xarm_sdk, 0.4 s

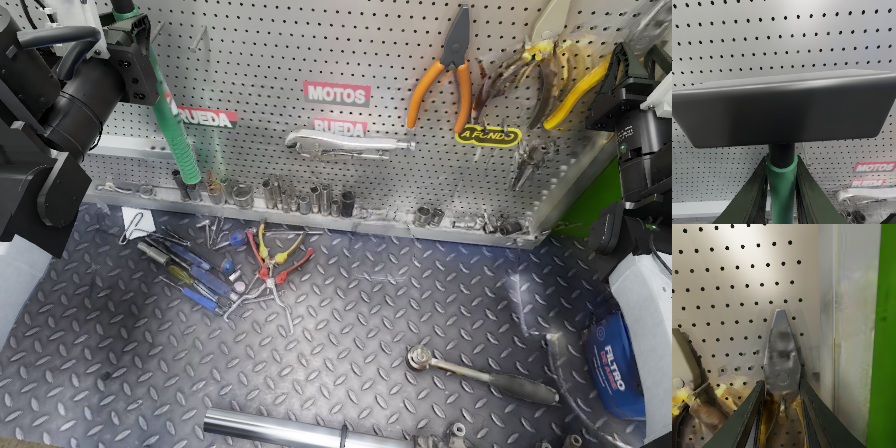R 599 -320 440, 96 3 29, 5 -100 -6, 37. L 517 260 480, 100 1 1, 1 -100 -6, 27. Camera 131 -21 724, 54 7 -84, 13 -99 0
right.set_servo_cartesian([598.8, -319.9, 439.9, -12.3, -72.8, -165.4])
right.set_gripper_position(341)
left.set_servo_cartesian([516.7, 260.3, 479.6, -79.5, -86.6, -99.8])
left.set_gripper_position(248)

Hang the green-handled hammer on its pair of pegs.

right.set_servo_cartesian([600.7, -320.5, 434.8, -12.8, -73.0, -165.0])
right.set_gripper_position(505)
left.set_servo_cartesian([518.5, 260.0, 477.6, -81.2, -86.9, -98.2])
left.set_gripper_position(0)
